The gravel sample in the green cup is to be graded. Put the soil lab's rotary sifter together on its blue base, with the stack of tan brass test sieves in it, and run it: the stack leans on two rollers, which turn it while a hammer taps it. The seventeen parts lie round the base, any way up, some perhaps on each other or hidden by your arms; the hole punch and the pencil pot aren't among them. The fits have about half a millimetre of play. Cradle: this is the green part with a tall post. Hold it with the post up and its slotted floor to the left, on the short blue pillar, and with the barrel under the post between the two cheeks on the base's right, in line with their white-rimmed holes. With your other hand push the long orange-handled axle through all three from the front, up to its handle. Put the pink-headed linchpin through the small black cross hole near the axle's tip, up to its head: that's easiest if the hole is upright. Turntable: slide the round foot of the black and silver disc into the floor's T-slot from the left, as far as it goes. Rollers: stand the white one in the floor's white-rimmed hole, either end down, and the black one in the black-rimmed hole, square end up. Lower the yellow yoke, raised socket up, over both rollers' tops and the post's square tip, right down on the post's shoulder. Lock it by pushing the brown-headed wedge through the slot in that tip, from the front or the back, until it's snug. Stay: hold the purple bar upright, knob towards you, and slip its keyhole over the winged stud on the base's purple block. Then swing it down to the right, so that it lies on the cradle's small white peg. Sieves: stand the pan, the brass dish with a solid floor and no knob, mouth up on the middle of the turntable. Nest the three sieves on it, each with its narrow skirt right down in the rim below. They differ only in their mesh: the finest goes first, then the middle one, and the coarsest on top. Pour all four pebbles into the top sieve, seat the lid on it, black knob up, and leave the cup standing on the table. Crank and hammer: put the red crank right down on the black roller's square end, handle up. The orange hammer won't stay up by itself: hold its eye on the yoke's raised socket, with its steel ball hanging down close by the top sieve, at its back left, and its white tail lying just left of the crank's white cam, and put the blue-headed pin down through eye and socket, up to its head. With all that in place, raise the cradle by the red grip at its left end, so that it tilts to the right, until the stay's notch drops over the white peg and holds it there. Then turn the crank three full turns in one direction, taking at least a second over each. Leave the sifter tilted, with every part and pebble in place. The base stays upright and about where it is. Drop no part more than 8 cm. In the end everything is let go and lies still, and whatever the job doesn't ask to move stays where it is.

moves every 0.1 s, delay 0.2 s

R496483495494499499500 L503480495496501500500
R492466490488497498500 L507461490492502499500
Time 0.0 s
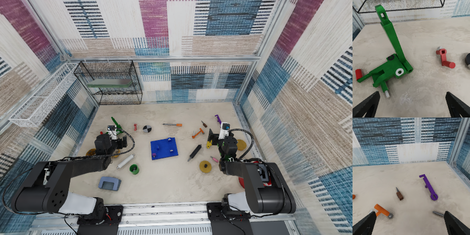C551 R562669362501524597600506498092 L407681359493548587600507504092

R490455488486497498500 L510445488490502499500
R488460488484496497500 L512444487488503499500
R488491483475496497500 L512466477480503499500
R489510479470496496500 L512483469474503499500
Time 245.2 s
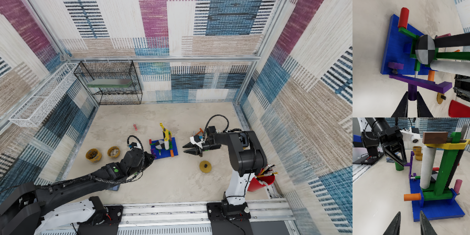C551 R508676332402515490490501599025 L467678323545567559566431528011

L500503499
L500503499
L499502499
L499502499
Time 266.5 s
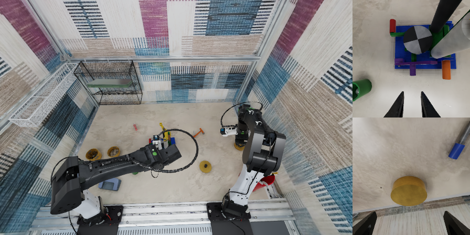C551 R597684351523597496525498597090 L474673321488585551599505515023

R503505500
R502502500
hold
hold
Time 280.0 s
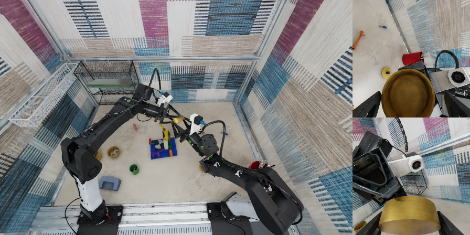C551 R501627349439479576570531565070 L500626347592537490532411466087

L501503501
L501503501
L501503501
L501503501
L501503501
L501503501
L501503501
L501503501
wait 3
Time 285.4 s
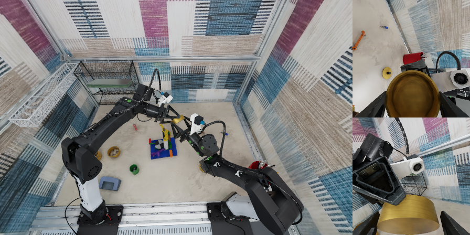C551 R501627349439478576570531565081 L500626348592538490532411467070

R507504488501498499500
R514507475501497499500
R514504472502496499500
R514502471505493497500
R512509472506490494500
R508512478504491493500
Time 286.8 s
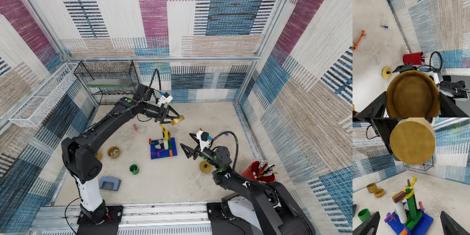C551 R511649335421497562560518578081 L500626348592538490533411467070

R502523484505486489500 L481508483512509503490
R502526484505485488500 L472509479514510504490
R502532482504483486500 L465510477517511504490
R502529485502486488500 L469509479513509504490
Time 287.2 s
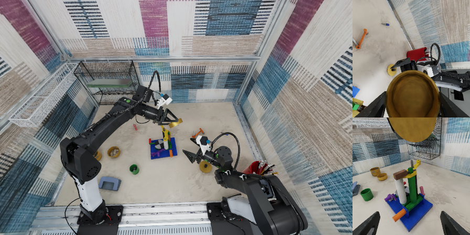C551 R513659331415506553553510584081 L497629345590541487532416457070

R499518488501489492500 L466511480514510504490
R497505492502492497500 L464515481515511504490
R497500496502495499500 L467517483512509505490
R498497499502497500500 L463519484513509505490
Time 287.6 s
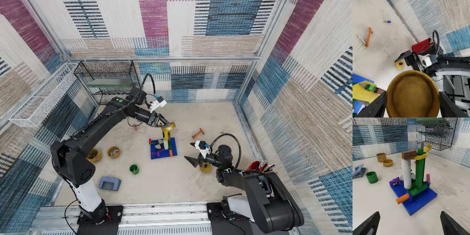C551 R513667327411516542543504590081 L487631340588546486529426439070

R499496500 L462521484515511506490
R499496501 L465519485513509505490
R500496502 L464522487514510506490
R500496502 L463525488514511507490
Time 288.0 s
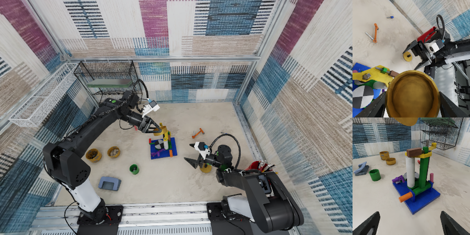C551 R513668326410516540541503591081 L476636338585551486526437427070

R500498502 L468522489512509506490
L466526490513510507490
L466529490514511507490
L474523491510509506490
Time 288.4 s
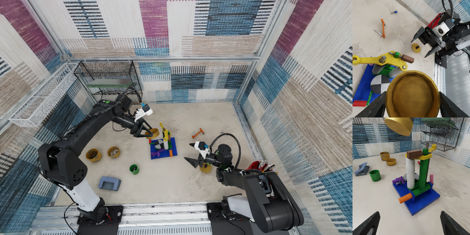C551 R513667327410515540541502591081 L468642338582556487522449417070

L475525493511509506490
L477528495513510507490
L480533498515511508490
L483535502517511508490
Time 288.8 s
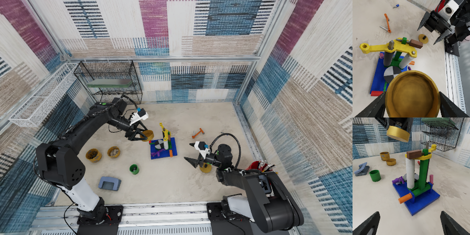C551 R513667327410515540541502591081 L460648339578561490517463409070

L495533504518512508490
L504532506518512508490
L517530507517512507490
L526528505515511507490
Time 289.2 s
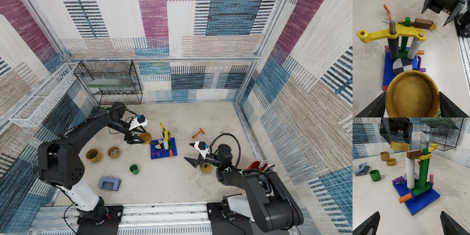C551 R513667327410515540541503591081 L457659341573568494507484402070

L521524503509508505490
L516526503505504505490
L512527504502502504490
L510530503500501505490
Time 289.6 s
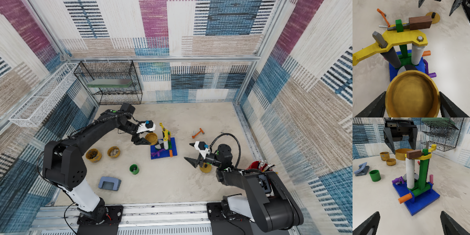C551 R513667327410515540541502591081 L465662342570571496496499400070

L510530500499501505490
L506525498497500504490
L503524497496499504490
L500524497495498504490
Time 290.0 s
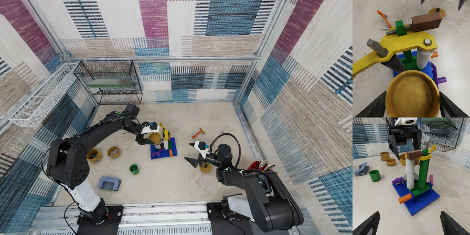C551 R513667327410515540541502591081 L469666344569572499492506400070

L500525495494498504490
L501526493493498504490
L501526493493498504490
L501526494493498503490
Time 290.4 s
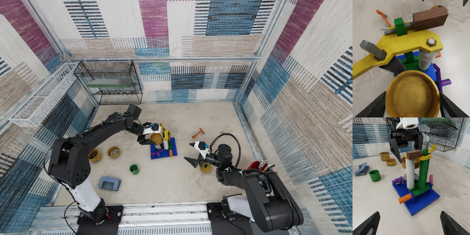C551 R513667327410515540541502591081 L470668345569572500492507401070

L499523494493498503490
L498520494493497503490
L498518493493498503490
L497517493493498503490
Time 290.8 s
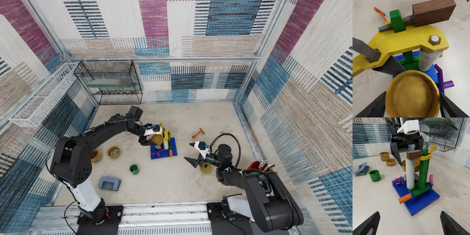C551 R513667327410515540541502591081 L471670345569573499492507401070

L497517493493498503490
L497517492493498503490
L498515493494498503490
L498509495496499503490
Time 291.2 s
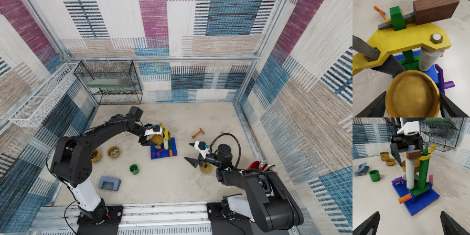C551 R513667327410515540541502591081 L471672345568573498493504400070

L499503498
hold
hold
hold
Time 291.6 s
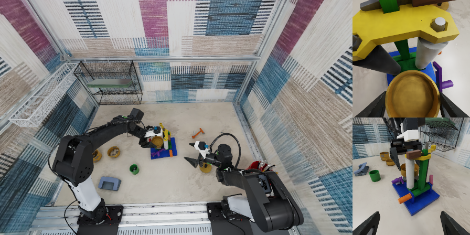C551 R513667327410515540541502591081 L471675344567574497494501400070

hold
hold
hold
L501498501
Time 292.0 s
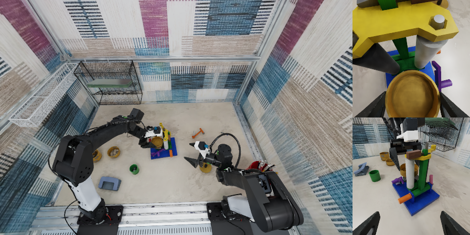C551 R513667327410515540541502591081 L470675343566575496494500400070

L501498502
L504500502501501498490
L506503503501502497490
L506502503501502497490
L507503503501502497490
L509502503501503496490
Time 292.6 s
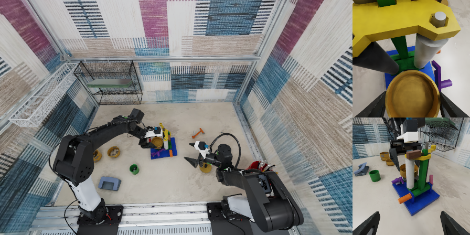C551 R513667327410515540541502591081 L471676343566575495493499400070

L509501503502503495490
L509502503501503495490
L508501502501503495490
L507502502501503496490
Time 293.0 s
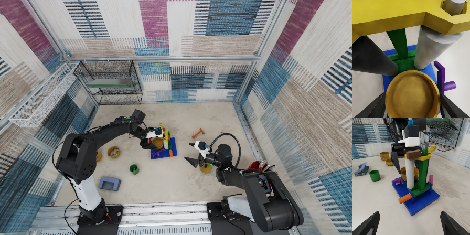C551 R513667327410515540541502591081 L471678343566575494493498400070

L506502501501503497490
L505501501501503498490
L503501501501502498490
L503501501
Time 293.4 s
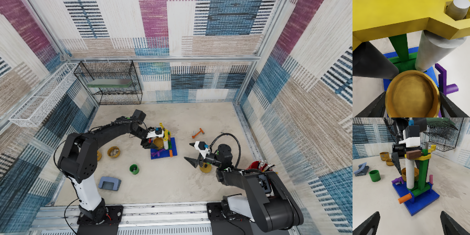C551 R513667327410515540541502591081 L473678344568573493491499400070

L502501500
L502501500
hold
hold
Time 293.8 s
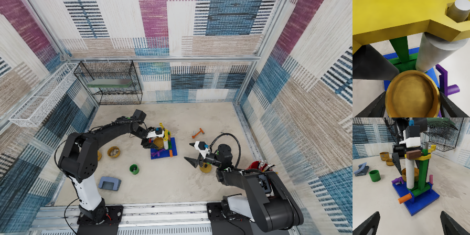C551 R513667327410515540541502591081 L473678344568573493491499400070

hold
hold
hold
L500501500500500500514
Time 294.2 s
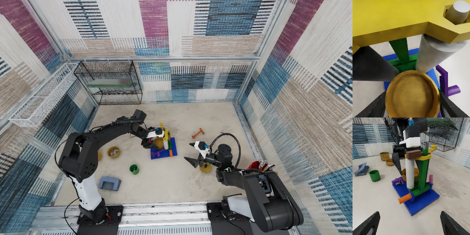C551 R513667327410515540541502591081 L473678344569572493490500401070

L500501500500500500513
L500501500500500500512
L499502499
L498502498
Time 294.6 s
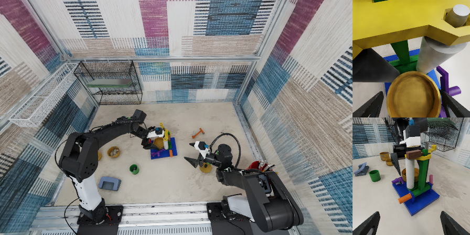C551 R513667327410515540541502591081 L474678344569572493490501401081

L498502498
L498502498
L498502498
L498502498
L498502498
L499502498
L499502499
L499501499
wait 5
L489489502
L478477502
L468472502501496499500
L462467504504492498500
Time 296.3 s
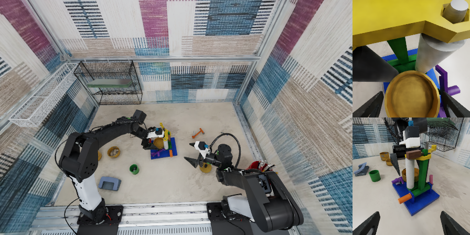C551 R513667327410515540541502591081 L472679343568573491489498401081

L461471496505488497500
L461480486504486497500
L470488487502488497500
L471489491503486496500
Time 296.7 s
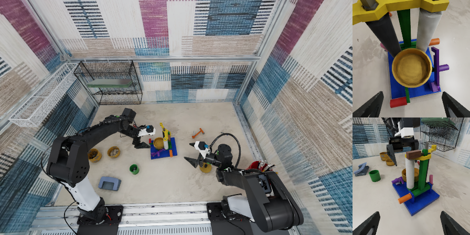C551 R513667327410515540541502591081 L460673343569573499498500400081

L469489493504484496500
L469489491504484496500
L467485492504483496500
L466484492505482496500
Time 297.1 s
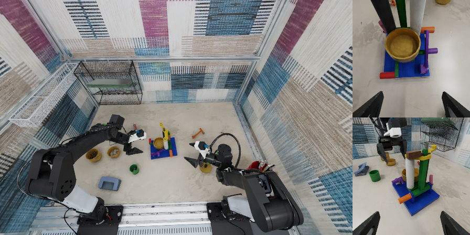C551 R513667327410515540541502591081 L449674336568573508513499401081

L468486492504483496500
L467486490504483495500
L466485491504483495500
L470486491504485495500
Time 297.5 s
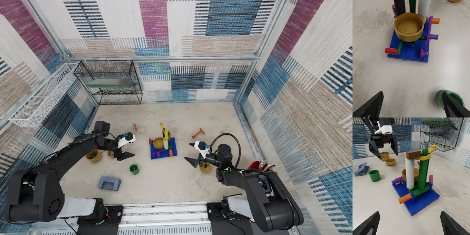C551 R513667327410515540541502591081 L438672331566572521530500405081

L469485490504484495500
L469485487503484494500
L472487488503486495500
L472487488503485495500
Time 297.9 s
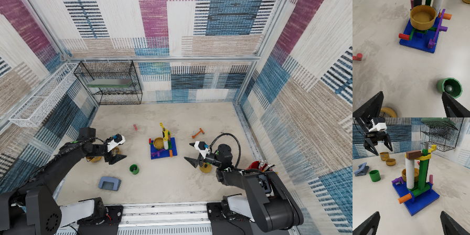C551 R513667327410515540541502591081 L424670328561570538550503413081

L470487487504484495500
L474489489504487495500
L472489490505486495500
L470490490506485495500
